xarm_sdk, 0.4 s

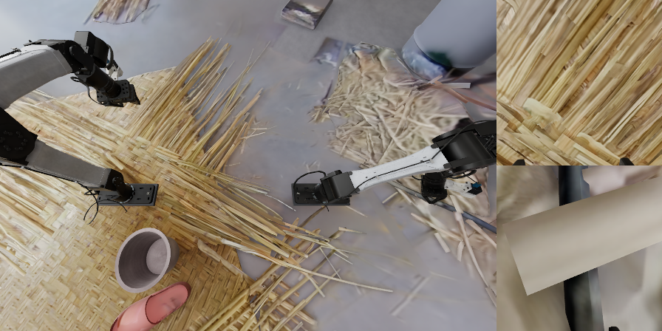R -3 -862 24, -50 -43 -75, -83 50 26, 32. L 328 363 222, 24 6 -97, 20 -98 -1, 59. Camera -128 -91 746, 36 0 -93, 0 -100 0
right.set_servo_cartesian([-3.4, -862.4, 23.6, 160.8, -37.3, -109.0])
right.set_gripper_position(289)
left.set_servo_cartesian([327.5, 362.9, 221.5, -179.5, -14.1, 11.6])
left.set_gripper_position(533)

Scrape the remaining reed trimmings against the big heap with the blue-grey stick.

right.set_servo_cartesian([23.2, -846.3, 8.1, 161.9, -33.7, -105.3])
right.set_gripper_position(0)
left.set_servo_cartesian([327.3, 362.6, 221.8, -179.6, -14.1, 11.6])
left.set_gripper_position(537)
